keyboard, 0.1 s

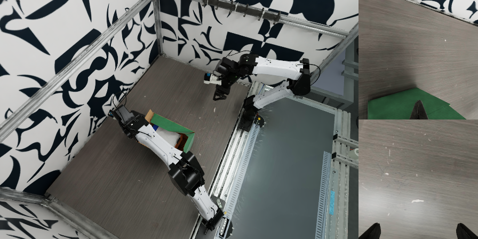R 208 784 624, -33 94 10, 28 0 96, 84. L -212 761 436, -18 76 62, 41 -52 75, 0. Camera 944, 0 87 50, 100 0 0

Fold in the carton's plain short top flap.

R> x1 L> d6 w1
